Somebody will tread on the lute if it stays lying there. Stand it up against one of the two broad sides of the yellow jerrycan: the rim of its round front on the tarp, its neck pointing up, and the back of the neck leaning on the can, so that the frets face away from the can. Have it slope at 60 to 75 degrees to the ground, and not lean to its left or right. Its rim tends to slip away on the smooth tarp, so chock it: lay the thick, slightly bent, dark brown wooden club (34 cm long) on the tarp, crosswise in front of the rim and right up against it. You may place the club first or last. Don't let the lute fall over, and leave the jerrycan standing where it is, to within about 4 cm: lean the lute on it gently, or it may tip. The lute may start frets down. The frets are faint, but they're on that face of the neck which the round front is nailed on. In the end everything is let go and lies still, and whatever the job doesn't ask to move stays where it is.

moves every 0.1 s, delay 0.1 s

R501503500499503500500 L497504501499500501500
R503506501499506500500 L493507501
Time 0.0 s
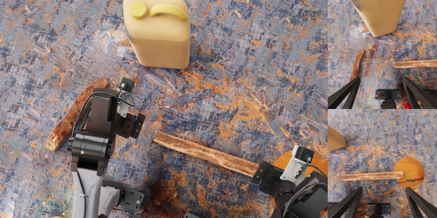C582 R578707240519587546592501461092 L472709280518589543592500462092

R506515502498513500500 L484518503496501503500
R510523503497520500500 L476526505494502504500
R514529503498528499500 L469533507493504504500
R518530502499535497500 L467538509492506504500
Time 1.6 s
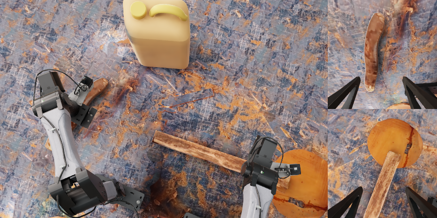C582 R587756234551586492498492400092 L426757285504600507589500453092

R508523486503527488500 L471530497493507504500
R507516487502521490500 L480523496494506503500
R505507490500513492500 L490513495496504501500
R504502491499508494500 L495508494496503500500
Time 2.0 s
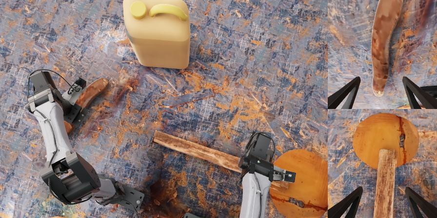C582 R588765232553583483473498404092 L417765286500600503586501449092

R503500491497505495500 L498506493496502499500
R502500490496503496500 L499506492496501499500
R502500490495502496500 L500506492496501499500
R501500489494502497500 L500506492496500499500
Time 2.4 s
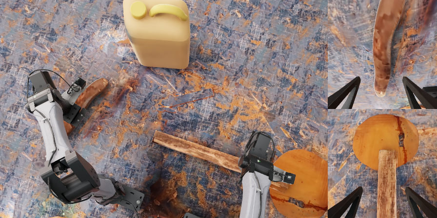C582 R589765232554582483469501405092 L416766286499600503585502448092

R500500491495501498500 L501506492496500499500
R499500492496501499500 L501504494497500499500
R499500493496500500500 L501502495
R498500494496500501500 L501500496
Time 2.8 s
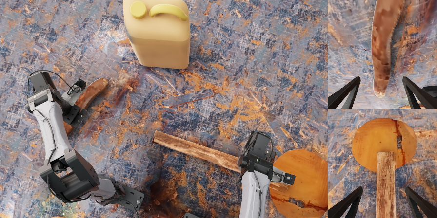C582 R590765231557580481467500406092 L416767285500600502585501448092

R498500495497500501500 L502500497
R498500497 L502500497
L502500498
L502500498
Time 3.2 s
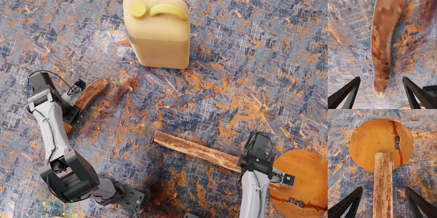C582 R589765229556580478467497406092 L416767285500600501585501448092

L502499498
L502499498
L501499499
hold
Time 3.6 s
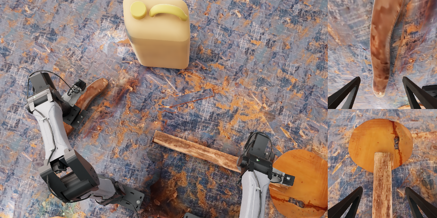C582 R589765229556580478467497406092 L416767285500600501585500448092

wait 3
R500504502 L500503501
R500508502 L500508501
R501519502 L499518501
R501529502 L498527503
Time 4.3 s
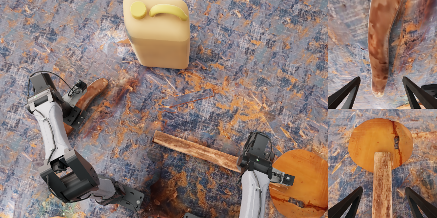C582 R589766229556580477467496406092 L417768283501600499585498448092

R502535504 L496534507
R503535508504499499500 L494536510504500502500
R505527511506499498500 L493528513505499502500
R505521511506499498500 L492520514506499503500
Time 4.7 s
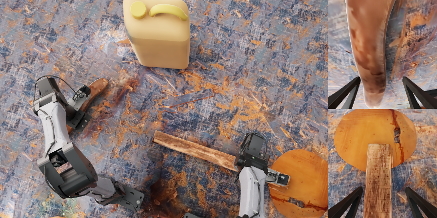C582 R588776227555580474467492406092 L418778281503600495585495448092

R505512511506499498500 L493511514506499503500
R504507509504499498500 L494506512505499502500
R503504507503499499500 L494504511504500502500
R503504505 L495504509504500502500
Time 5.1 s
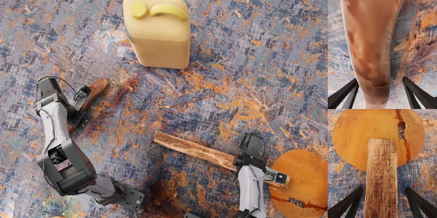C582 R589779229556580477467495406092 L417781282502600497585497448092

R503503505502499499460 L495503509504500502460
R502503505502499499460 L495502509504499502460
R502503503502499500460 L497502507503499501460
R501502501501499500460 L500502504501500499460
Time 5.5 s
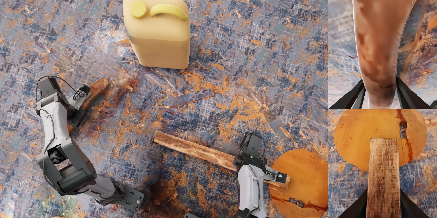C582 R589780229556580478467497406052 L416781283500600499585500448061

R501502502501499500460 L500502504501500499460
R501502501501499500460 L500502504501500499460
R500502500500499500460 L500502504
L501502503
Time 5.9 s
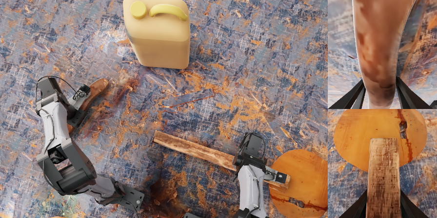C582 R589780229556580478467497406051 L416781283500600499585499448061

L501502503
L501502503
L501502503
L500502503
L501502503
L501502503
L501502503
L501502503
L501502503
L501502503
L501502503
L501502503
R500497500 L500498503
R501492500 L500495503
R501479501 L501486503
R501466503 L501477504
R500453509503498500490 L509470504501504499490
R499441515505497498490 L516463503501508500490
R498433529511494497490 L532464501501516500490
R497431539515492497490 L546465500502524500490
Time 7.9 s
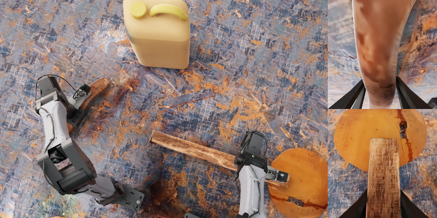C582 R587775231553582479469496405051 L417780284501600497584498446061

R495427543520490502490 L556467498503530500490
R492423544523489507490 L559472492502532499490
R490416540525488513490 L557478488500531499490
R488410538527487516490 L553480488500529499490
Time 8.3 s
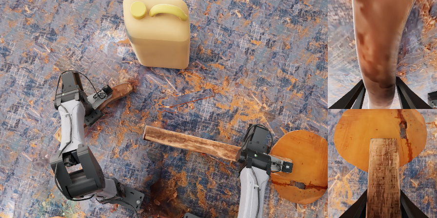C582 R584761244548588497478509403051 L434777285501600498565498424061

R485406534529486518490 L549480489501527499490
R483405530530486519490 L546478489502526499490
R478406527530485520490 L546478489502526498490
R474405529532484521490 L547479489502526498490
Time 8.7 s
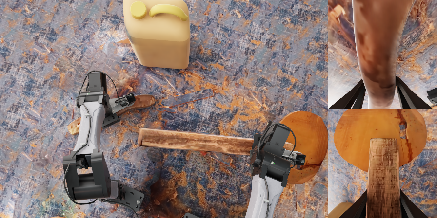C582 R581743254528594518486523404051 L450777284501600497541497409061

R470408531534484522490 L548481488502526498490
R466411533535483524490 L549483487502525499490
R464421536534483525490 L550484487502525499490
R461427539534482527490 L550484488503524499490
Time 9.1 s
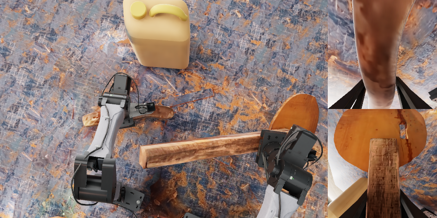C582 R575724260505591540489540409051 L466777282500600496516496401061

R462434539533483527490 L546486489503522499490
R463435537534483526490 L542489491504519499490
R469437530532486521490 L531496495504515499490
R474438526530488517490 L523502498504511499490
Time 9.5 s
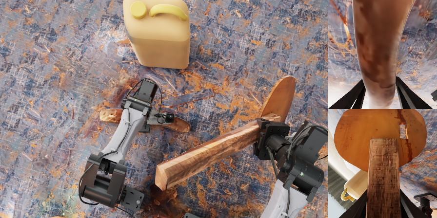C582 R568719268479583551487549414051 L481777279500600497493497400061

R481440521528491511490 L512508499503506500490
R486442518526493507490 L505512499502504500490
R490445515524494504490 L502508500502503500490
R491446515524495503490 L502503502503502500490
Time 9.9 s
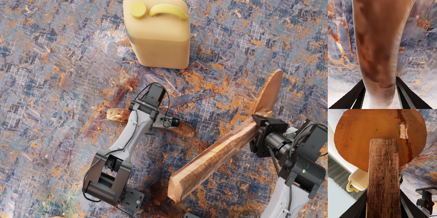C582 R564717270469578554485552416051 L484781278500600497487497401061

R492446515523495503490 L502501501
R492446515523495503490 L502501501
R491449514522495503490 L502501501
R489458512519494503490 L502501501
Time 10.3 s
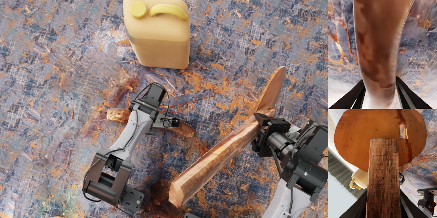C582 R565712272470575559485557419051 L484781278500600497487497401061

R487470507514495504490 L502501501
R487478503510495504490 L502501501
R489482500507496503490 L502501501
R491486499506497503490 L502501501
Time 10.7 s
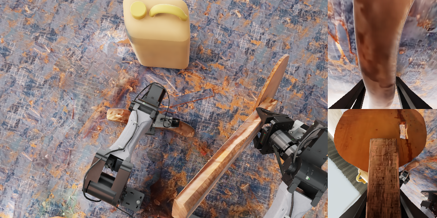C582 R564707275467568565486565425051 L484781278500600497487497401061

R494490499504498501490 L501501501
R497496500 L501501501
R500501501 L502501501
R502504501 L502501501
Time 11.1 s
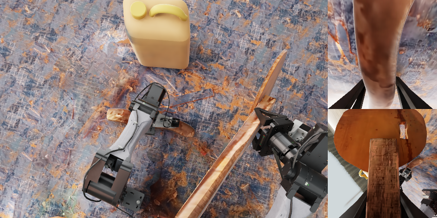C582 R562703274464564568487568428051 L484781278500600497487497401061

R502504501 L502501501
R502504501 L501501501
R502504501 L502501501
R502504501 L502501501
R502504501 L501501501
R502504501 L502501501
R502504501 L502501501
R502504501 L502501501502502500532
R502504501 L502501501502502500532
R502504501 L501500501502502500527
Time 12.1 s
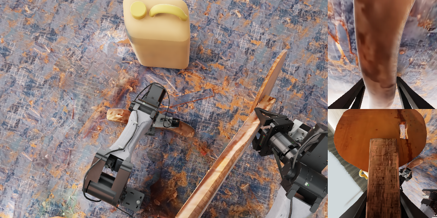C582 R562702274464564568487568428051 L485782278500600499487499401078

R502504501 L499498499
R502504501 L498497498
R502504501 L498497497
R501504501 L498497497
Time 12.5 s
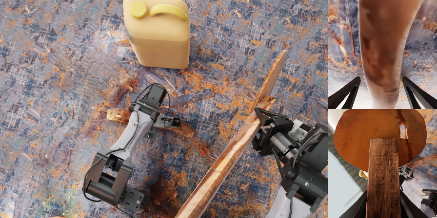C582 R562703274464564568487569428051 L486782279501600501486501401092

R501503501 L498494497
R501503501 L498490497
R500503501 L499479498
R500503501 L501469499499500499500
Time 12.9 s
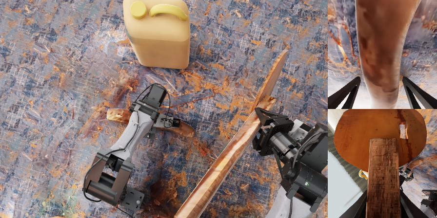C582 R562703274465564568487568428051 L485782278500600500485500401092

R499502502500499502490 L508454503501502494500
R498502504500499504490 L514444504503504490500
R495503506501497506490 L523440501503506483500
R493502508503496508490 L530441498502508478500
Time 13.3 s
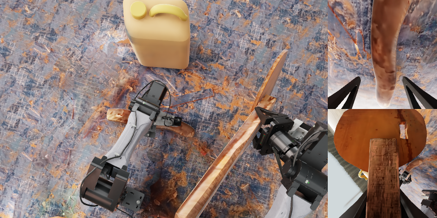C582 R562704275464565567487568428051 L487772280504600502482503402092

R490501510504494510490 L537443496502511473500
R487500511505493512490 L543443496503513469500
R486502512505492513490 L547442497504515466500
R485503511505492514490 L549439498505516464500
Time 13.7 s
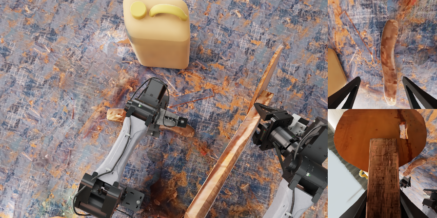C582 R562705278459561567486569429051 L497758281526596505473512404092

R484503510505491515490 L550436500506516463500
R483501510505491515490 L550434500507516462500
R483500510505491516490 L549430502508516461500
R482500510505490516490 L548428503509517460500
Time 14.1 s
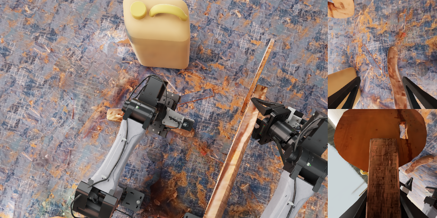C582 R560707282450555567483570431051 L510745280553585501465523409092

R481500509505490516490 L548423506510517459500
R480500508504490517490 L547422506511517458500
R479499507504490517490 L545422506510518459500
R479498507504490517490 L544425506510519460500
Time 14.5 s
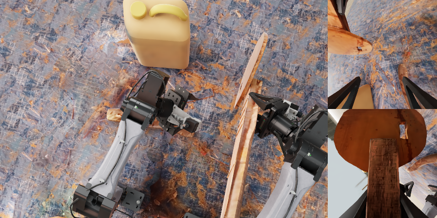C582 R559709286443548567481571432051 L522729280578563496463541417092

R478497506504489518490 L541425506509521461500
R476497506504489518490 L538428505509521462500
R476497504503489518490 L532434501507521467500
R476495502503490517490 L527439497506520471500
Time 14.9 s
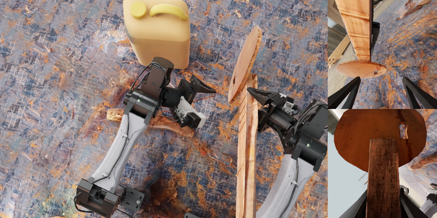C582 R558711290435540565479573435051 L533713283592536487466559427092

R478494500501491515490 L519449496505517477500
R480493498500492514490 L512459496504513482500
R482493496499493513490 L507470496502510488500
R483492494499494512490 L504477497501507491500
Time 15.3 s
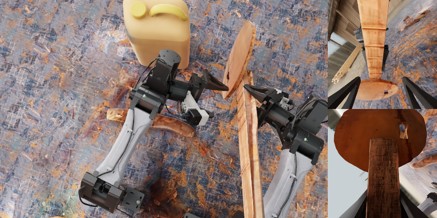C582 R556712292431535563478573436051 L538703283595520476469568434092

R483490493499495511490 L503481498501505493500
R483489493499495511490 L502485498500504494500
R483490493499495511490 L501487498500504495500
R484491492498495510490 L501488497500504496500
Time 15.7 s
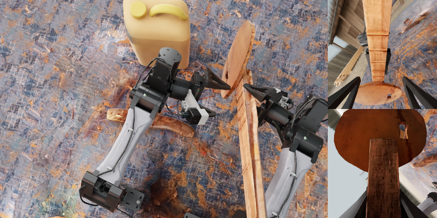C582 R555712293430533563477573436051 L539700283595517474470570435092

R488493493498496508490 L501491497500503497500
R492494493499497506490 L501492499500502498500
R496497494498499504490 L501495500
R498499496 L500497501
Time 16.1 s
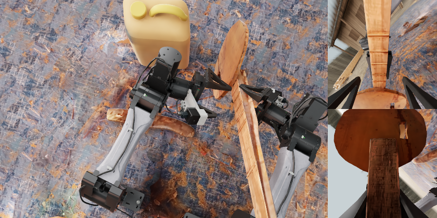C582 R552710292425528560475572435051 L539698282595514472470570436092

R500500497
R500500498
hold
hold
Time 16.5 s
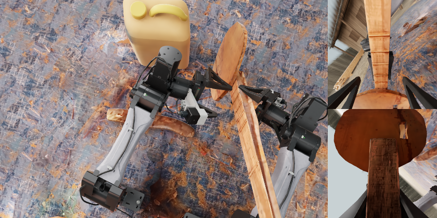C582 R552710291424528559474570434051 L539697283595514471470571436092

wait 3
L504502500
L507503500
L518505498498498500500
L528508497498497500500
L535511495498497501500
